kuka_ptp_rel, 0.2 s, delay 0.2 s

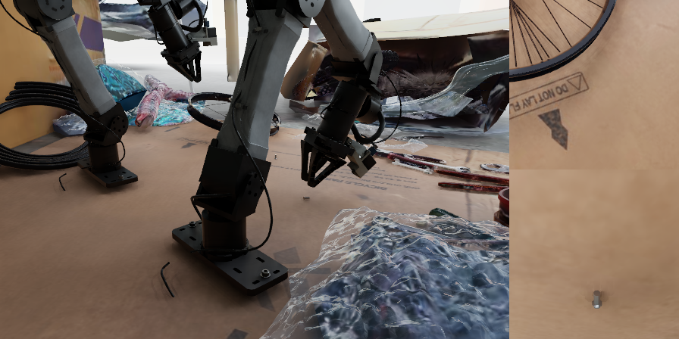R joints 8 114 76 -74 -13 30, 262 -155 44, -39 17 -91, -40 -91 0, 30. L joints 13 67 64 -59 6 12, 276 275 201, 48 0 -88, -1 -100 0, 25. Camera -290 -638 321, 61 72 -34, 76 -65 0

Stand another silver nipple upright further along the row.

R: PTP_REL {A1 -0.62, A2 0.64, A3 -0.41, A4 0.62, A5 -0.62, A6 -0.06}
R: GRIP(29.3)
L: GRIP(26.3)
